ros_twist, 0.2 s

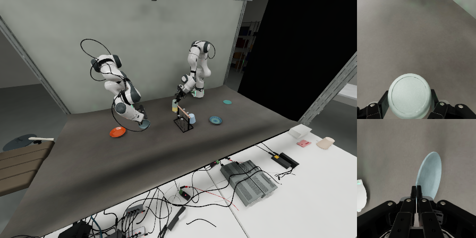R 470 -381 170, -56 28 -78, 83 11 -55, 4. L 196 63 124, -23 -57 -79, -92 39 -1, 67. Camera 1357 -377 828, -73 30 -62, 39 92 0

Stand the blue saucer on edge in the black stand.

right_twist: {linear: {x: -0.034, y: 0.232, z: -0.055}, angular: {x: 1.17, y: -0.02, z: 0.25}}
right_gripper: {position: 0.000}
left_twist: {linear: {x: 0.000, y: 0.000, z: 0.000}, angular: {x: 0.00, y: 0.00, z: 0.00}}
left_gripper: {position: 0.028}
